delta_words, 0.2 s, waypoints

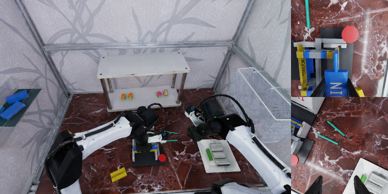R 229 645 385, -22 89 39, 88 1 47, 45. L 8 699 336, 26 96 2, 9 0 -100, 29. Camera 828, 0 72 70, 100 0 0

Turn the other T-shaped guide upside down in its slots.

R left 2 up 2 tipleft 1 open 1 L right 10 up 50 away 20 tipnear 2 ccw 11 tipright 6 close 10
